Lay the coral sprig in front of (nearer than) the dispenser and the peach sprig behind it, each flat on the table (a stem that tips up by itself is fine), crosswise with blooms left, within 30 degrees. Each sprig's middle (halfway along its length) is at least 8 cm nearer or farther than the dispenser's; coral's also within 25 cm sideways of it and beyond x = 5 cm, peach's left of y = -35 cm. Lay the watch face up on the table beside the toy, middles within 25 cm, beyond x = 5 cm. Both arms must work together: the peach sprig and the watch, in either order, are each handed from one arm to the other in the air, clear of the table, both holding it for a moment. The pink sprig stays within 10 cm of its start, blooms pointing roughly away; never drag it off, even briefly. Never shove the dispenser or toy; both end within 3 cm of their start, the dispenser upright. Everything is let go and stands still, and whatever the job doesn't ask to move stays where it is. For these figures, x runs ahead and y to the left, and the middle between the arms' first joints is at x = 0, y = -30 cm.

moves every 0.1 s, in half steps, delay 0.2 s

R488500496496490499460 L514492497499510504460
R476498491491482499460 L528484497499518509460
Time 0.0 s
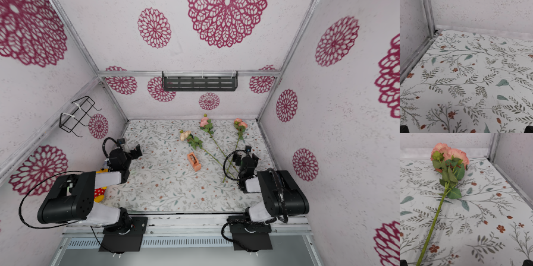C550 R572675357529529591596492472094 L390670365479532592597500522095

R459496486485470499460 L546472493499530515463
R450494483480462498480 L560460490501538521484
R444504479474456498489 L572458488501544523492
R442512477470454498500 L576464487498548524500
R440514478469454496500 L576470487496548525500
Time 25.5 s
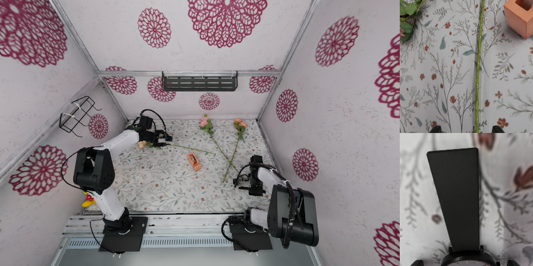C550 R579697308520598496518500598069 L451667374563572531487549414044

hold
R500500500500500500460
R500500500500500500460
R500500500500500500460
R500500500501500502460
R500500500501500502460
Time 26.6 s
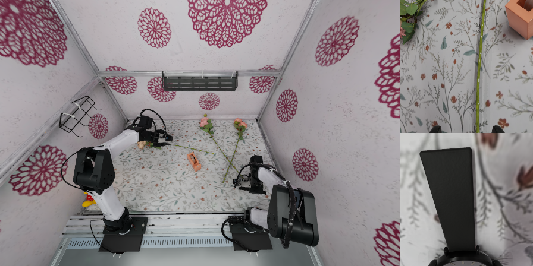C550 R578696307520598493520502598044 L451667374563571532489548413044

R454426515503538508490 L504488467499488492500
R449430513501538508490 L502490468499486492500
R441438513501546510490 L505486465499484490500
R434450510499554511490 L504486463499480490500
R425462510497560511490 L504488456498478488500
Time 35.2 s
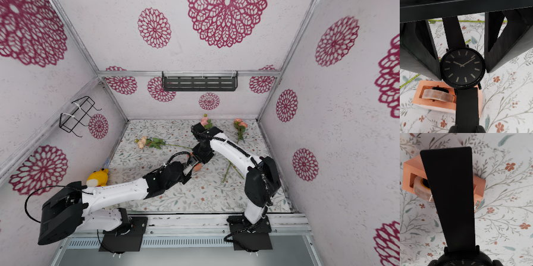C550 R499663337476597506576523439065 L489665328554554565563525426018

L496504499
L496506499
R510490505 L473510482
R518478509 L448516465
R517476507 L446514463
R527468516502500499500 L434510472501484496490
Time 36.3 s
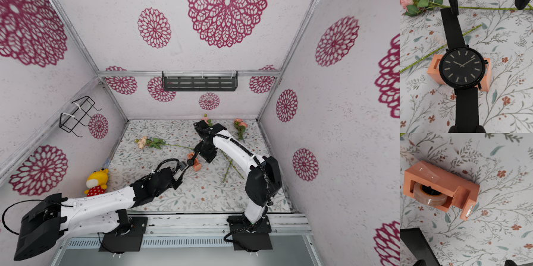C550 R504660339477597505577521440065 L475666323548553570571523434018

R570486540521494482500 L398530503492442494490
R572490539523492480500 L394530504492440494490
R574492538523492480500 L392530505494438494490
R575492540523492480500 L389530503494438496490
R574492545525492479500 L386532505492436496490
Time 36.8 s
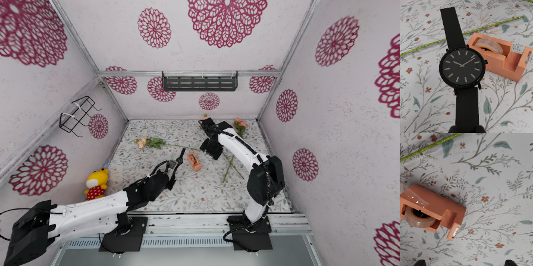C550 R515661344486598510581517444065 L461668324529553580589516457018

R574492545525492479500 L384530505492436496490
R574492545525492479500 L383530503492436496490
R574492545525494481470 L382530500495438497490
R572492545525494481470 L383530497495438497490
R570492546525492481483 L382530495493438498490
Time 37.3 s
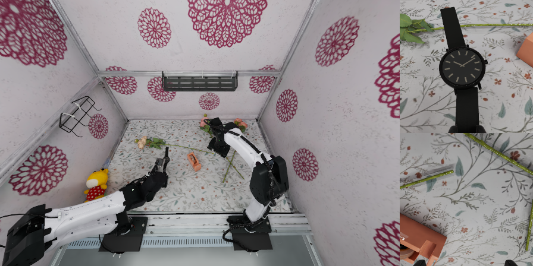C550 R527664350496598518585513449053 L445671327503556583599509490018

R571492548525492481500 L384530495493438498490
R571494548525492481500 L386528492494440500490
R571494548525494481500 L389526491494440500490
R569494549525494481500 L391526490492442501490
R569494549525494481500 L393524489492442501490
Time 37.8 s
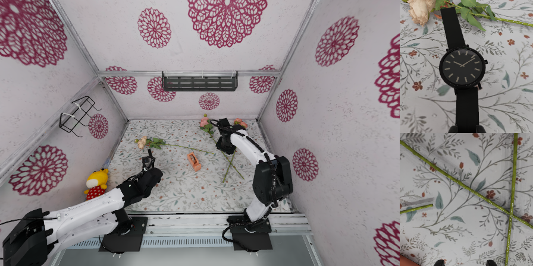C550 R539668356504597525588508454036 L428675328478559577597503525018

R570494550525494481500 L396524491494442500490
R570494550526494483500 L398526492496444499490
R563492549526494483500 L404538492496450499490
R558490546524496484500 L412548489496456499490
R550486542523496486500 L427554489497464499490
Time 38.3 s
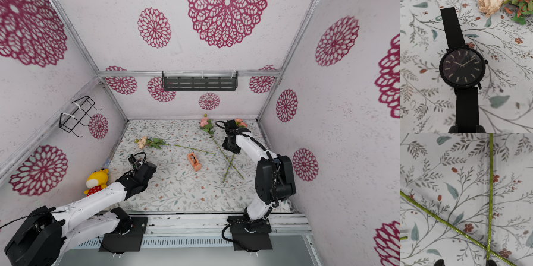C550 R551673362511594532590504458036 L409680329455564562581502558018

R545484540521498487500 L442560486496472499490
R539486533519498487500 L457554485497480499490
R533486529516500490500 L466546488497486499490
R530486526514500491500 L472538486500488500490
R529484524514502491500 L476534485498490501490
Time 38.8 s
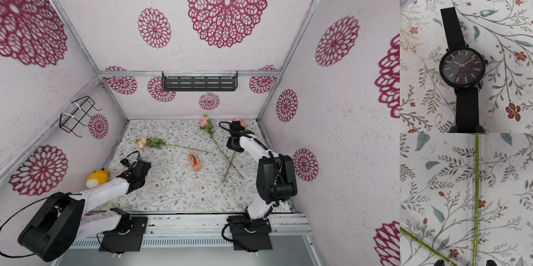C550 R557674366515591539592502461036 L398689329445566552570501572018

R525488519512502492500 L480530484496492501490
R525490517510502492500 L479528482494492502490
R523488518511502494500 L479528482494494502490
R525488517511504494500 L480528477492494503490
R524490515511504494500 L479528475492494503490
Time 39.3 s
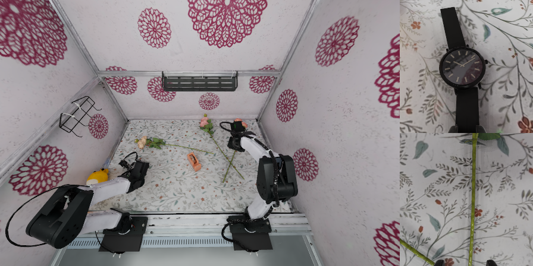C550 R559674367516590541593501463036 L396693331444566551566498575018

R522488514509504495500 L484524476491496505490
R518486515509504495500 L485520475491496505490
R518484515509504495500 L488518477491498505490
R515484514509504495500 L489514474491498505490
R515484514509504495500 L489516474491498505490
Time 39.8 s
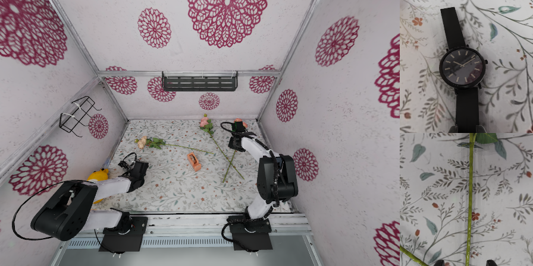C550 R560675368516589542593501463036 L395694331444566550564497576018

R513486513507504496500 L489516472489498506490
R510488509506504498500 L490514476491498505490
R504490507 L492508484493498504490
R501492504 L492504488495498504490
R499492503 L493502492
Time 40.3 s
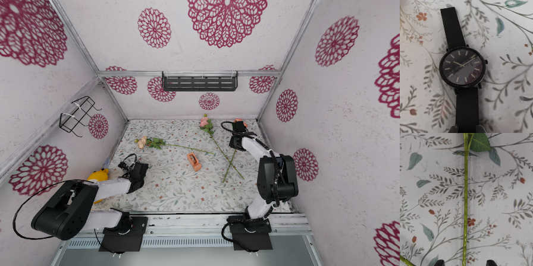C550 R562674369519588544592500461036 L394696329443567548564499576018

R499492503 L494500494
R499494503 L496500493
R499494503 L496500495
R499494503
R499494503
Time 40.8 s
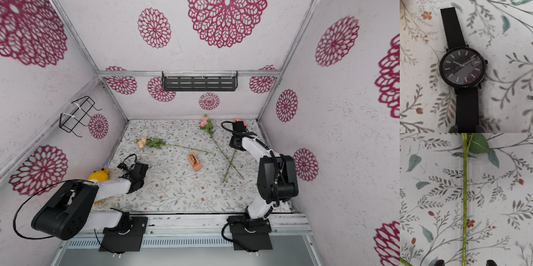C550 R562674369519588544592499461036 L393696328442567547564501577018

R499494503
R499494503
R499494503
R498496501
hold
hold
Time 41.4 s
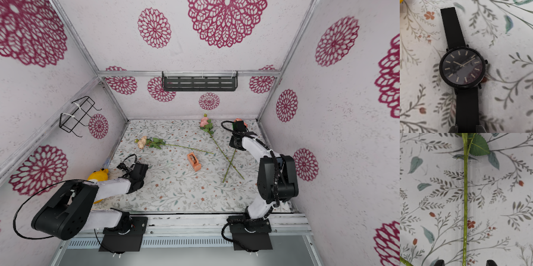C550 R562673370519587545592500461036 L393696327442567547564502577018

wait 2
R501512502500500500494 L503500501500500500527
R502524506500500500494 L503500501500500500527
R504540511 L506470498500500500522
R506556513 L509440497
R508572510494502500500 L506412506502508499500
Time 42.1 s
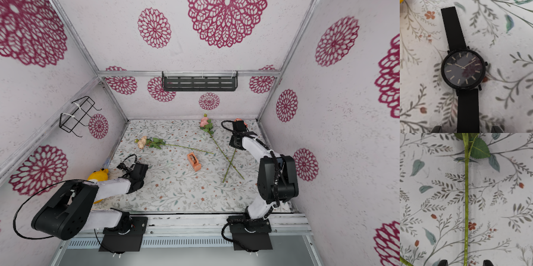C550 R562672371519586547592501461031 L393696327441567546564503577043

R508586504489502499500 L503402514502516499500
R506580500489500499500 L499424509496520501500
R506580500491500499500 L492440513490532501500
R508580504493502498500 L489448525487542500500
R506572500491500499500 L496460527491538499500
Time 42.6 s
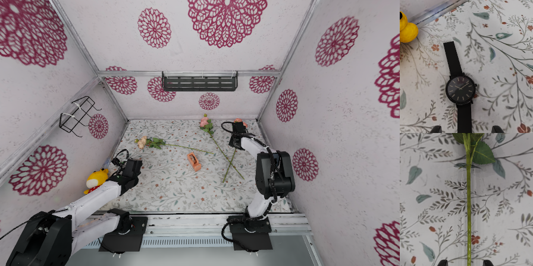C550 R563679374519586548592502460031 L392680328444565552568499574043

R506574498491500499500 L506454538496544499500
R507568496491500499500 L510456541497546499500
R507570496491500499500 L506452542499544498500
R505564490491500499500 L509456539503534497500
R506562487489500499500 L515460539503534497500
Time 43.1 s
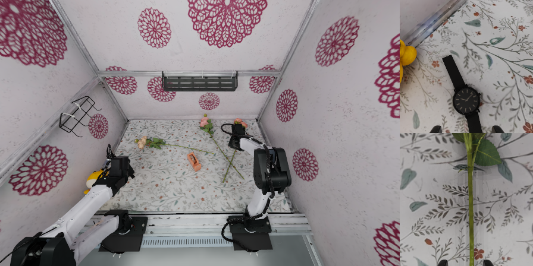C550 R563685377520586548591502459031 L386674330453568557579503561043

R504558486491500499500 L514462535505530496500
R504560488489500499500 L510460535507526496500
R504560486489498499500 L510458535508526497500
R506560485489498499500 L511458534509524497500
R505558484489498499500 L509458533509524497500
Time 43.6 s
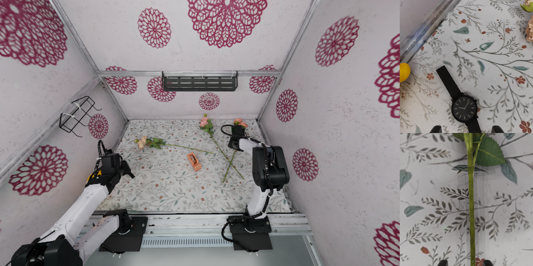C550 R564688378520585548591502459031 L386671332462570560586504551043

R503560484489498499500 L509458533509522497500
R501558483489498499500 L508460531510520499500
R500554481487498500500 L512466530510516499500
R501550478487498500500 L513472525510512499500
R502548480489498499500 L510472524509510497500
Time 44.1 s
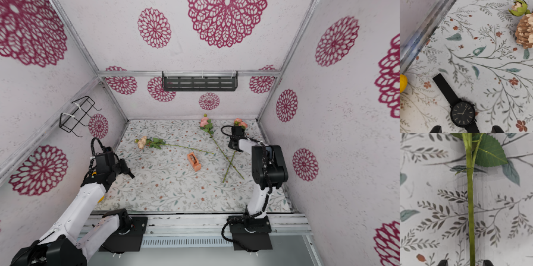C550 R564690379520585549591502458031 L385669334467570563590503544043

R502548480489498499500 L510472524509508497500
R501548478487498500500 L508472525509508497500
R500542481487498500500 L507476521508506499500
R500524487494498500500 L504486513506504500500
R498508494 L503492509
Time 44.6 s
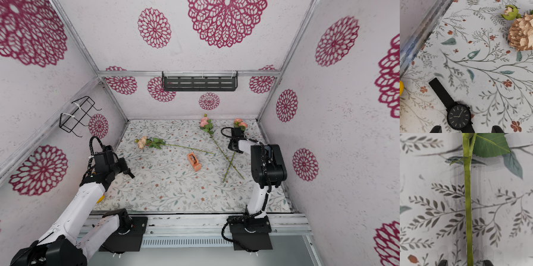C550 R565695377520587545591501458031 L386666336469569566591502541043

L501494508
R499496503 L500494506
R499494503 L499496504
R499496503 L501496502
R499496503
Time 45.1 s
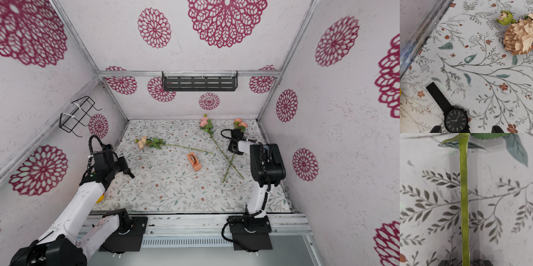C550 R565696376520587544591500459031 L386665337470568567591501540043

R501496502
R500496500
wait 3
R500496500500500500469
R500496500500500500469
R500496500500500500488
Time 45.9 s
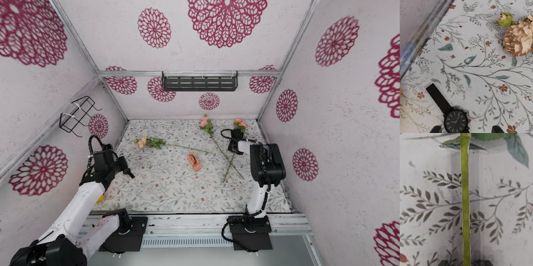C550 R565696376520587544591500459012 L386665337470568567591501540043

hold
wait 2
R495464504506496498498
R489430506511494496498
R478386510519488494498
R469356515525482494498
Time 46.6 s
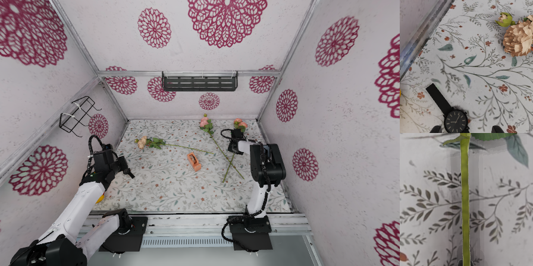C550 R565694376520587545592500460002 L386665337470568567591501540043

R446366514523470492498
R426382512519460494498
R410420509511452496498
R402448503505446496498
R427470503502460499498
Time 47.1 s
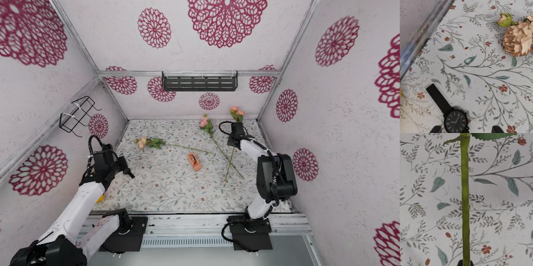C550 R556671377513579559597502477002 L386665337470568567591501540043

R426472500502458499498
R418464496504456501498
R430462500507464502498
R422460493507458502498
R420462487507456502498
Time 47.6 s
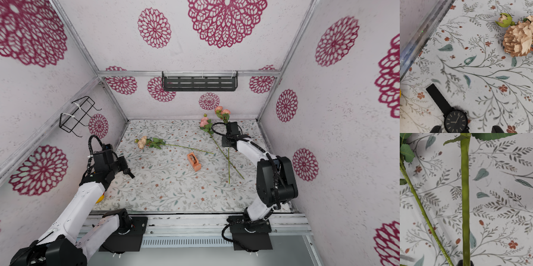C550 R542670374498581558600501502002 L386665337470568567591501540043

R433466489507464502498
R423470479505460503498
R422476469503458503498
R433480470503464503498
R428484461501460502498
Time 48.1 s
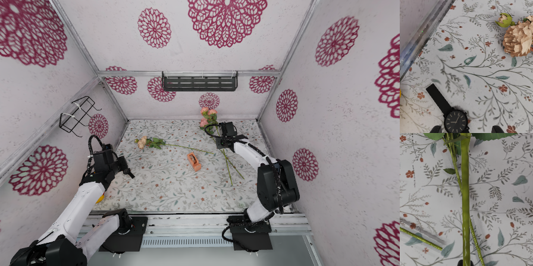C550 R531667370485581557597500524002 L386665337470567567591501540043

R428492450501458502498
R435498452498462501498
R433502444498458501498
R432502441498456501498
R440504446498462501498
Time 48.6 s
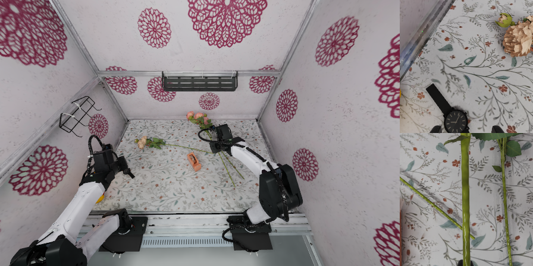C550 R520665363473581552589500546002 L386665337470567567591501540043

R437506439498460501498
R438508434498458501498
R445508436498462501498
R447512431496460501498
R450514426497460499498
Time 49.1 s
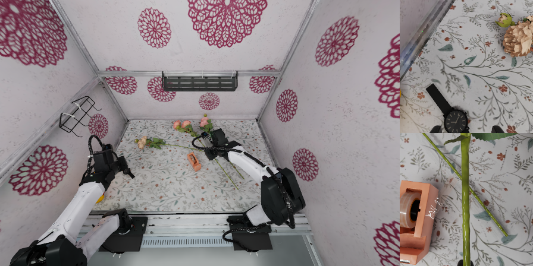C550 R509667352463582543575500566002 L386665337470567567591501540043

R452516427497462499498
R454520420497460499498
R458522419496460499498
R460524418496460499498
R459526417496460499498
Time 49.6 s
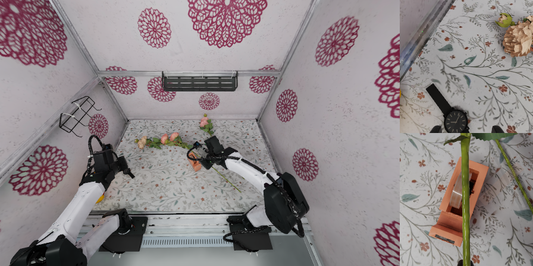C550 R502671338457584532559499581002 L386665337470567567591501540043

R461528414497460499498
R462530412497462499498
R464536417498462501498
R464540424499466503498
R467544433499468504498
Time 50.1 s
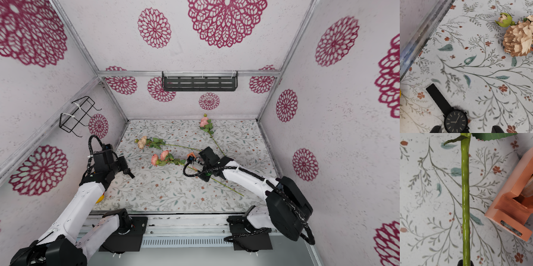C550 R497678321455587519538500592002 L386665337470568567591501540043

R470532449500474506498
R474530467500480506498
R476530479503486508498
R478536480500488506498
R480540479499490504498
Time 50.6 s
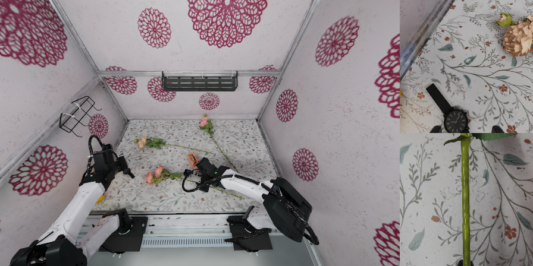C550 R495686312453588512525500597002 L386665337470568567591501540043

R482534483497490503498
R483526487499492504498
R484524489499492504498
R485524486497492503498
R486526484496492501498
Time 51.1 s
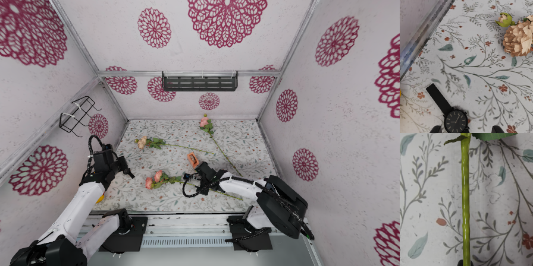C550 R494691310453587511522499598002 L386665337470568567591501540043

R488526483496492501498
R488522483497492503498
R489516487497494503498
R488510489497494503498
R488508489497496503498
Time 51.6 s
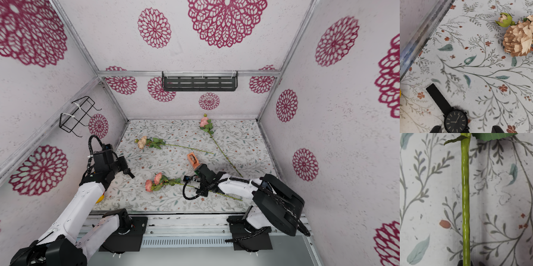C550 R494694309453588511520499598002 L386665337470568567591501540043

R490510489496496501498
R490510489496496501498
R492508490
R496504493
R499502496
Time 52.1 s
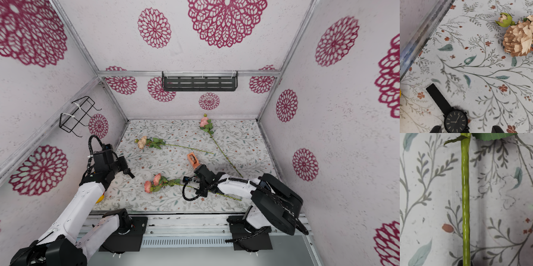C550 R492695308452587509519500598002 L386665337470568567591501540043

hold
hold
hold
hold
R500500500500500500528
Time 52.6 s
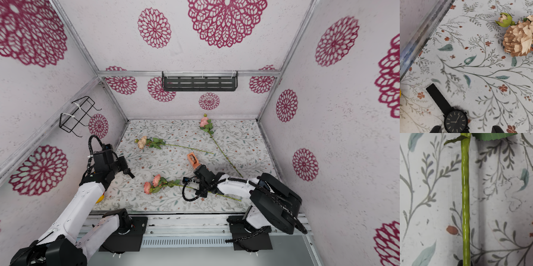C550 R492695308452587509518500598002 L386665337470568567591501540043

R500500500500500500528
R500500500499500498520
hold
hold
hold
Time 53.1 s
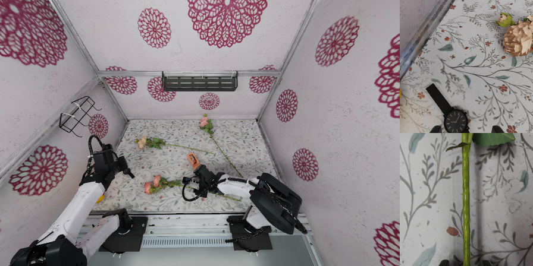C550 R492695308451587508518501598029 L386665337470568567591501540043

R504476501
R506452500
R507416502
R506386506
R509378503
R518386496
R523428494
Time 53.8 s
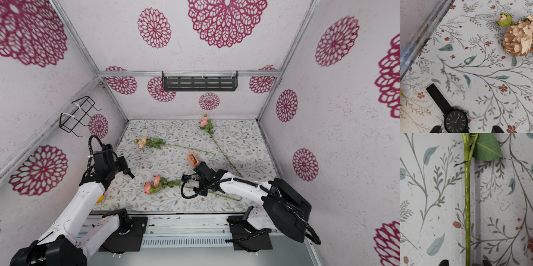C550 R491681308450586509518500598029 L386665337470568567591501540043

R523464492496500495500
R521490493496500495500
R516494497
R509490501
R506488504
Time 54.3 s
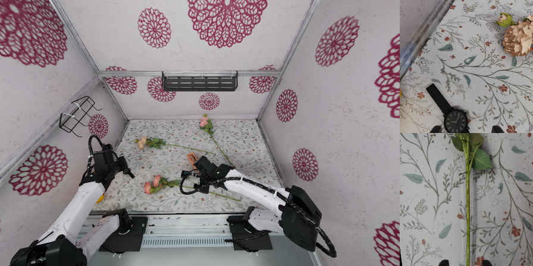C550 R494674306453588507518502598029 L386665337470568567591501540043

R503488503
R501488502
R499492503
R497496503
R497498503
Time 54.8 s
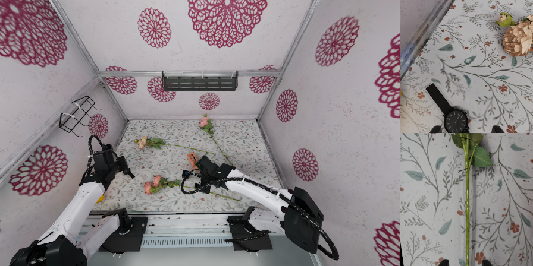C550 R495673306452587508518501598029 L386665337470568567591501540043

R497498503
R497498503
R497498503
R497498503
hold
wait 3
